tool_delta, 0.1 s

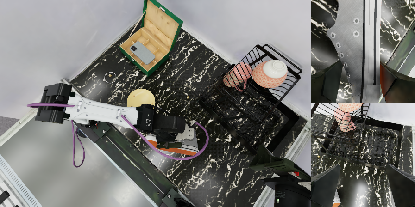R 332 417 -48, 47 34 81, 86 2 -51, 84. L 55 671 -5, 50 79 -35, -13 -33 -94, 61. Camera 763, 0 97 24, 100 0 0

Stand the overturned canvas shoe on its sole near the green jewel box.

R500500500 L518483469539504494476
